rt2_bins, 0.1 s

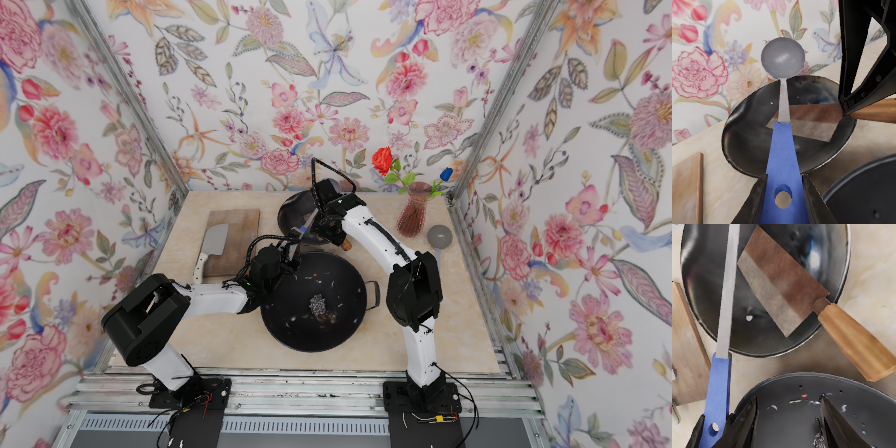R 414 -38 167, 37 21 -90, -27 -91 -32, 49. L 394 58 150, 92 -30 -25, -37 -88 -30, 25. Camera -124 -72 875, 64 0 -77, 1 -100 1

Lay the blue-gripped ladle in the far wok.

0 118 129 123 123 130 135 109 135 136 129 123 132 120 255
